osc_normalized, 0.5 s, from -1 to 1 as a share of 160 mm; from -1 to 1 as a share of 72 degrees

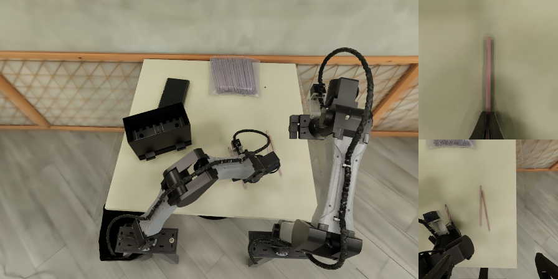R 274 -268 318, 49 1 -87, 1 -100 -1, 93. L 287 -90 14, 52 19 -83, 34 -94 0, 6. Camera -138 -5 952, 50 3 -86, 3 -100 -1

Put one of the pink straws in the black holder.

[0.000, 0.000, 0.000, 0.000, 0.000, 0.000, -1.00, 0.013, 0.416, 0.663, 0.074, -0.015, -0.345, 0.92]
